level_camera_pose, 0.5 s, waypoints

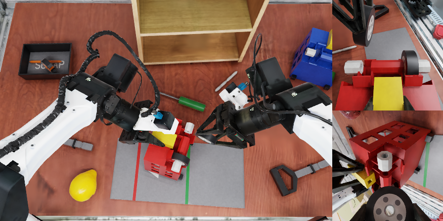R 102 685 214, -73 68 -11, 68 69 -25, 52. L -7 706 216, 72 64 -25, -33 0 -94, 30. Camera 855, 0 93 37, 100 0 0
R526671304427568489568569475052 L498676304572564475467500406030

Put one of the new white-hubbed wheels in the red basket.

R525672303426567489567570475011 L499678303573563472465499406000
